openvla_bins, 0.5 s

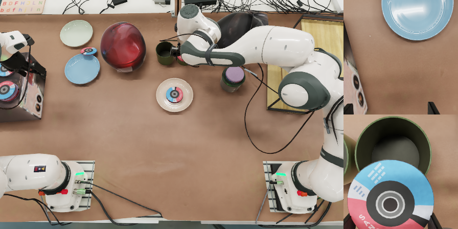R 71 -291 1078, 3 23 97, 100 5 -4, 87. L -600 -169 902, 4 32 95, 99 10 -7, 88. Camera 1038, -2 -32 -95

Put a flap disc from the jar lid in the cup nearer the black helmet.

128 128 128 128 128 128 204 73 148 121 127 120 107 255
